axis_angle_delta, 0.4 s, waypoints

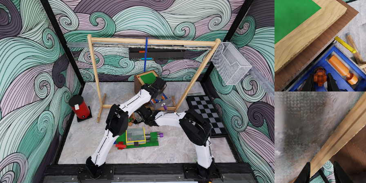R 376 -19 48, 71 -7 -70, 64 47 60, 37. L 470 -71 153, 60 -22 -77, -34 -94 0, 22. Camera -128 68 888, 65 0 -76, -1 -100 0

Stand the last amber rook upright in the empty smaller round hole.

right position: 0.0 0.0 0.0; gripper: 3.7
left position: 0.2 0.0 0.3; rotation: -0.47 -0.88 -0.09 0.8; gripper: 2.9
